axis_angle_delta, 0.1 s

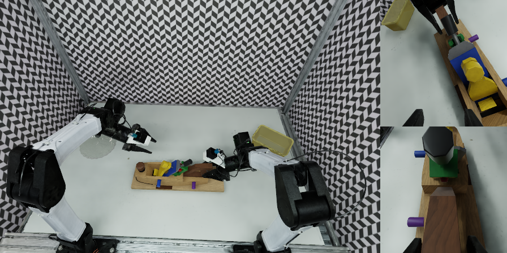R 275 -104 97, -1 86 -50, 100 0 -2, 45. L 322 109 187, -2 -81 -58, -87 30 -39, 42. Camera -110 -51 817, 65 2 -76, 4 -100 1

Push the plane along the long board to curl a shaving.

right position: 0.3 -0.5 0.3; rotation: 0.06 -0.53 -0.85 0.8; gripper: 4.6
left position: 0.0 0.0 0.0; rotation: -0.07 0.09 -0.99 0.1; gripper: 4.2
